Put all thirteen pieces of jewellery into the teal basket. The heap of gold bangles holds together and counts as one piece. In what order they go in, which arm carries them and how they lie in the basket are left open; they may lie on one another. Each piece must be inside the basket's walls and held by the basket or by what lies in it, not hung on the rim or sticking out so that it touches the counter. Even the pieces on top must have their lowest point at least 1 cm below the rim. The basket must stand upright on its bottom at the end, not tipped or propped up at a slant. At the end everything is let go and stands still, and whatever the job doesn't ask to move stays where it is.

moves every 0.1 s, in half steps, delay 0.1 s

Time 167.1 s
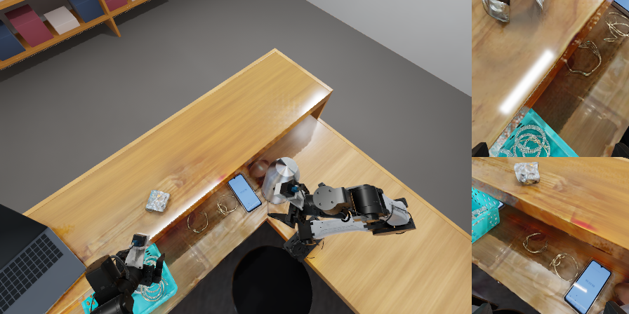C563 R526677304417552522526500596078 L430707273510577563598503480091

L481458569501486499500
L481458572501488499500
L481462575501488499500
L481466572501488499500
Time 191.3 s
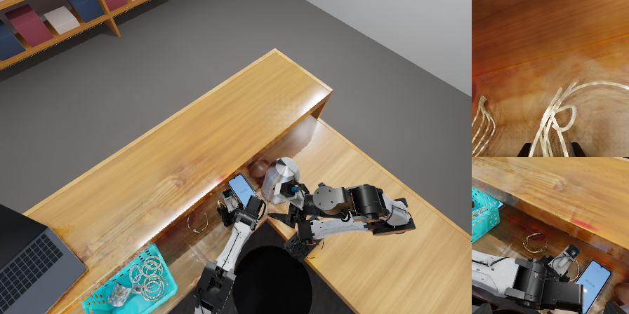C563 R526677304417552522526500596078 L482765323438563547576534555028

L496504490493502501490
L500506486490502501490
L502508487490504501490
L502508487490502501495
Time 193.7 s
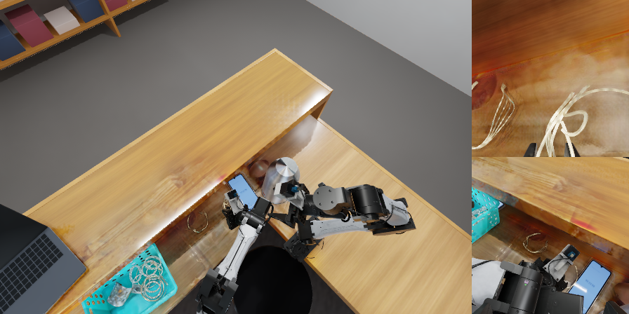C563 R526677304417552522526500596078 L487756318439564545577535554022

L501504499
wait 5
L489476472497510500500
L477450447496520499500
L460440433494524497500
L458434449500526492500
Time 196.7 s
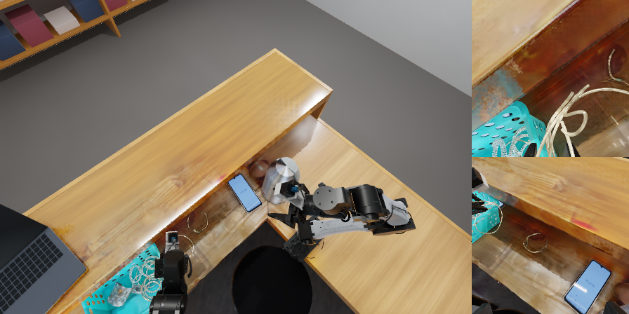C563 R526677304417552522526500596078 L439726276462569562592536515022

L462514453489534491500
L479512467492530491500
L486514472494534491500
L483522469493538490500
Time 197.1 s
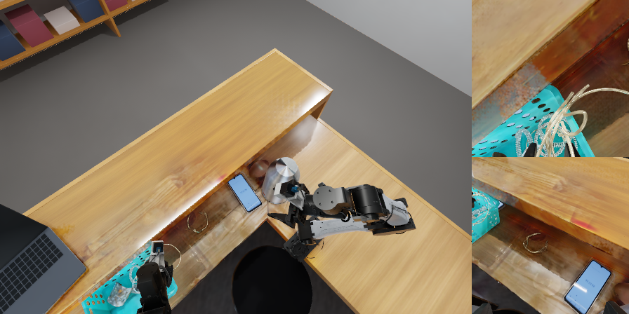C563 R526677304417552522526500596078 L429724268466571562592537508022

L467522457493536490500
L483518471496534490500
L492522477499540490500
L488526476499542490500
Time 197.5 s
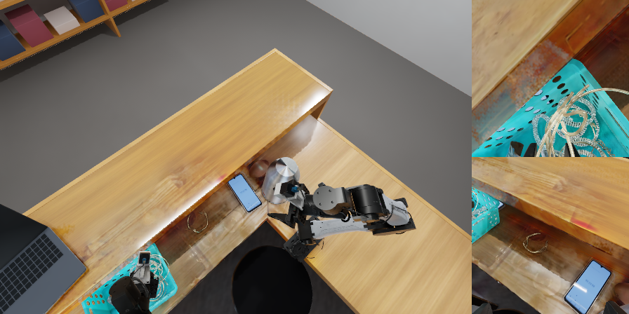C563 R526677304417552522526500596078 L420725260471573561593537501022

L469530466500540492500
L486528480500536492500
L496546496502540493500
L496562504503542494500
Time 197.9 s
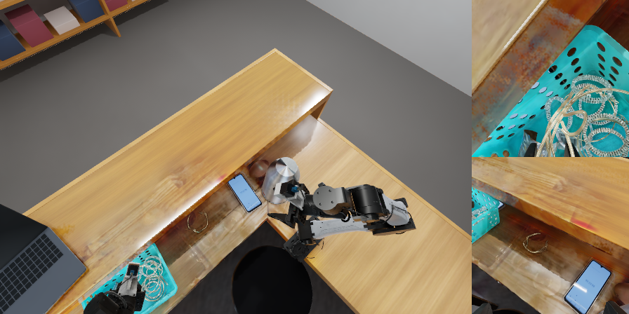C563 R526677304417552522526500596078 L411728252476575561593537491022

L482576501503540494500
L486584514504536496500
L498572530507534499500
L509560538510532499500
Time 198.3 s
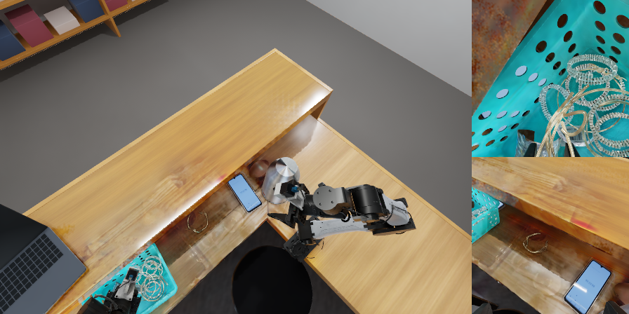C563 R526677304417552522526500596078 L407740249484579559591534478022

L508546537511526500500
L509532533511520497500
L514528531511516495500
L517526531510516493500
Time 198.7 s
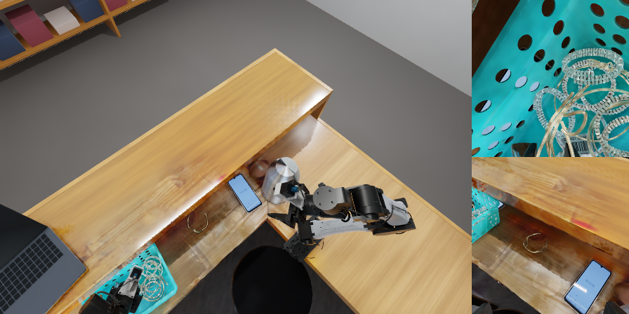C563 R526677304417552522526500596078 L406746251486579559589537471022

L521530530509516492500
L521532527509514492500
L521530524509512492500
L521528524507512490500
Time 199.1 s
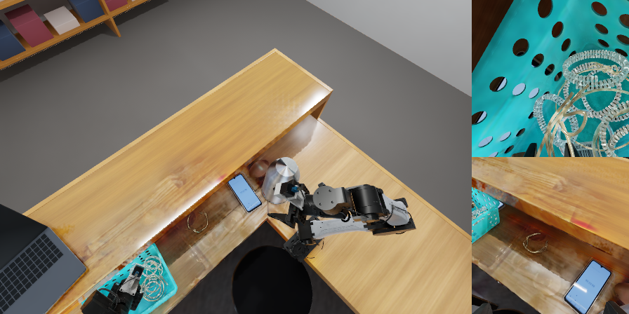C563 R526677304417552522526500596078 L405749253487579560587538469022

L521528524507512490500
L519526523507512490500
L521522519507510490524
L521518516507510490524
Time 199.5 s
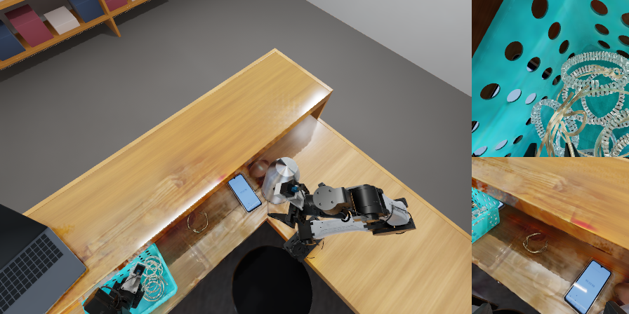C563 R526677304417552522526500596078 L405751255488579560587538468026

L522516514507510490516
L524518513506508489500
L524518513506508489500
L522514512506508489500
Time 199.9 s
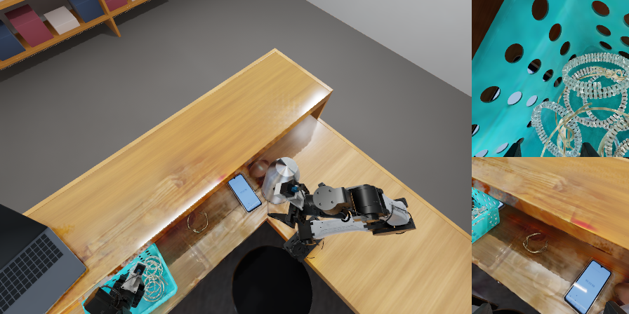C563 R526677304417552522526500596078 L406752255488579561586538467045

L515506510506506492500
L508498509506504494500
L504498504
hold
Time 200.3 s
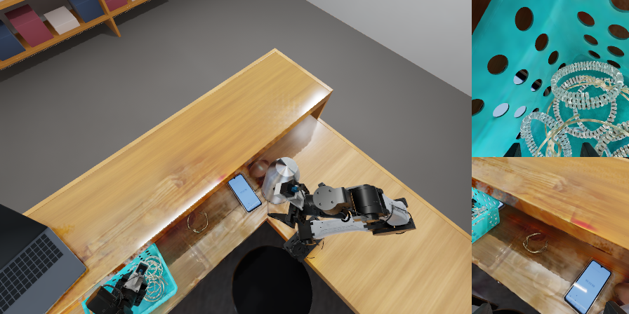C563 R526677304417552522526500596078 L408753257493578563587536465045

hold
hold
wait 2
L519472485496498496500
L539442474492498491500
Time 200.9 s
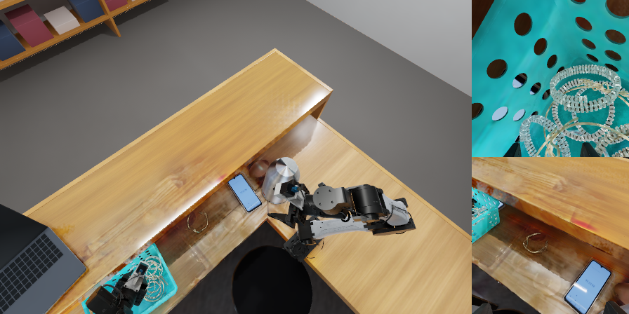C563 R526677304417552522526500596078 L408753257494577563587535465045

L565408484492498486500
L581382505493496484500
L585402521493494482500
L579436524490490479500
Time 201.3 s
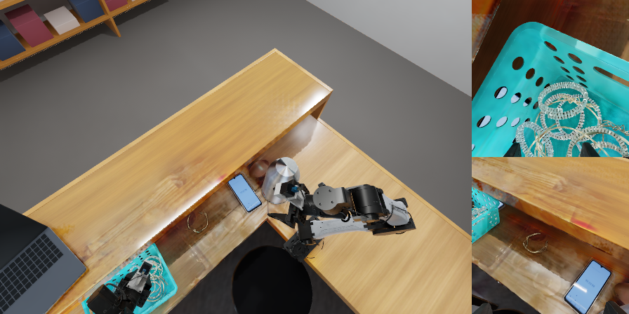C563 R526677304417552522526500596078 L418739258500577563587531462045

L568460524489486477500
L541472516490484484500
L535482525495484489495
L539494534497484489495
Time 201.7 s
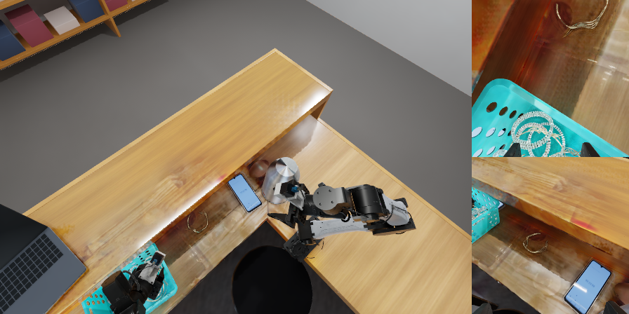C563 R526677304417552522526500596078 L430734263509579561589521460044

L550502549499486490500
L533500543500486494500
L528510543501484496495
L528520546503482494495
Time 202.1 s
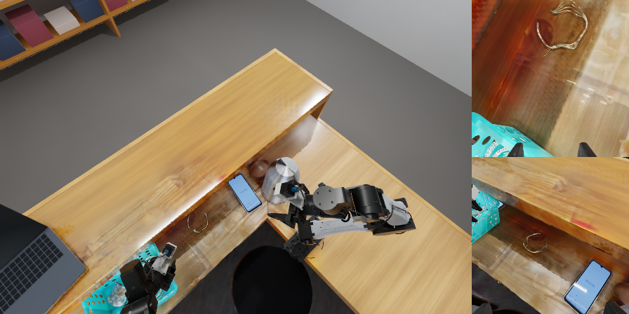C563 R526677304417552522526500596078 L440735269514579559591514460040

L539530554504484493500
L528522546504486496500
L523518550506484497500
L526516556509484497500
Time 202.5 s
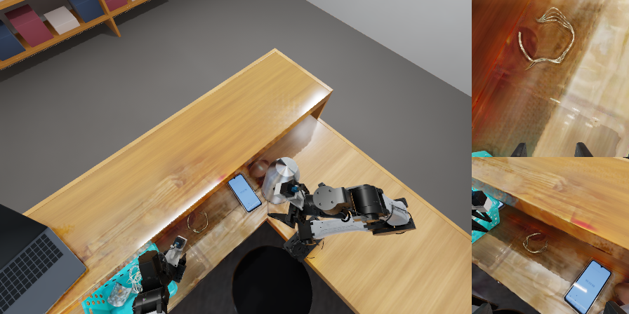C563 R526677304417552522526500596078 L449741275517579558592508462037

L537526561509486494500
L526522550507488496500
L522520554507486496500
L525518560510486496500
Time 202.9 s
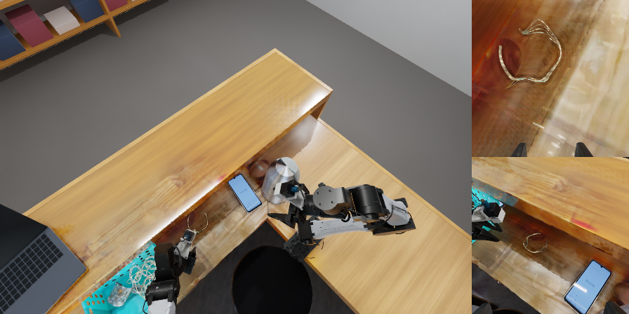C563 R526677304417552522526500596078 L456746281520579558593504463037

L529522561510486496500
L527518557510488496500
L513512551511488497500
L504508547510488499500
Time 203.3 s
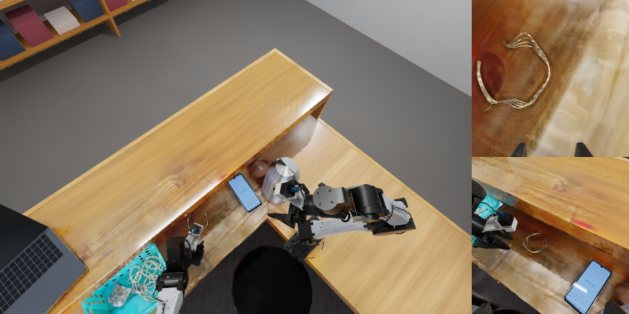C563 R526677304417552522526500596078 L463752288522578559593500464037

L499506542508488500500
L501502538508490500500
L499496537510492502500
L497492537510492502500
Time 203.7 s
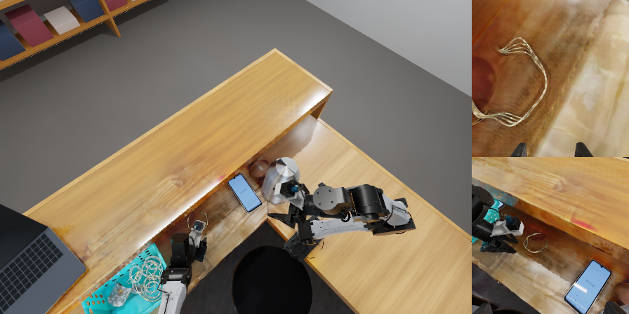C563 R526677304417552522526500596078 L465756291523577559594498466037

L495492535508492503500
L498492535508492503500
L499488537510492502500
L495482535511492503500
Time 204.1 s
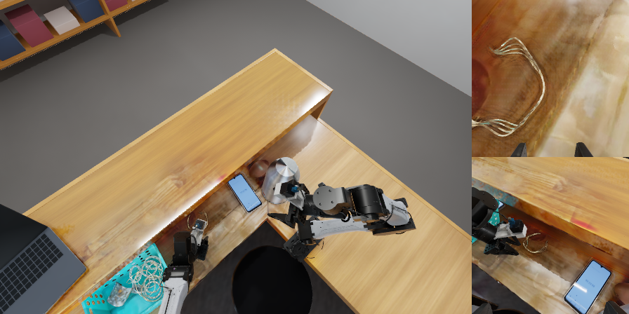C563 R526677304417552522526500596078 L466759292524577559594497467037

L491478534511492503500
L490474530510494504500
L490476530510494504500
L490476527510494504500
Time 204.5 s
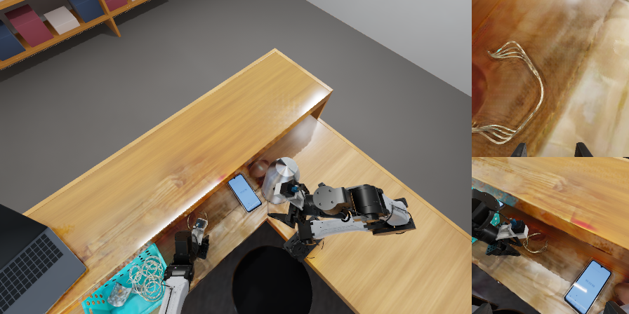C563 R526677304417552522526500596078 L467759293524577560594496467037

L490480524508494506500
L491482520507494504500
L494488514506496503500
L496494507
